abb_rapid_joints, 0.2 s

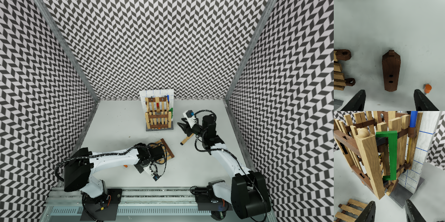R joints 11 70 40 12 -36 -10, 345 -137 226, 64 72 -27, 74 -67 -2, 35. L joints -64 94 62 -60 -15 73, 155 83 64, 20 16 -97, -67 74 -2, 57. Camera -113 -59 887, 63 1 -77, 0 -100 -1
T_ROB_R: MoveAbsJ [10.8,70.3,39.8,12.0,-36.3,-10.1], vmax, fine, tool0;
T_ROB_R: g_MoveTo 35.3;
T_ROB_L: MoveAbsJ [-63.7,94.0,62.2,-60.3,-15.4,73.2], vmax, fine, tool0;
T_ROB_L: g_MoveTo 57.5;

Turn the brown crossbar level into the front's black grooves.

T_ROB_R: g_MoveTo 36.0;
T_ROB_L: MoveAbsJ [-63.8,94.1,62.3,-61.0,-15.4,73.2], vmax, fine, tool0;
T_ROB_L: g_MoveTo 57.6;
